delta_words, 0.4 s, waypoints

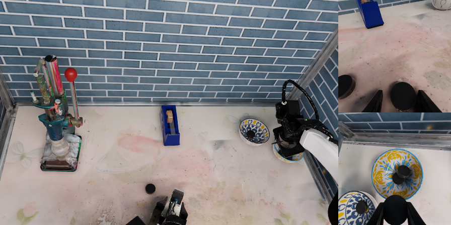R 539 773 538, 46 81 35, 30 22 -93, 33. L 143 874 340, 30 40 86, 94 0 -33, 52. Camera 888, 11 77 63, 99 -14 0

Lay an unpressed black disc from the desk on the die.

R right 0 tipaway 0 close 13 L right 4 down 1 near 2 cw 2 close 1
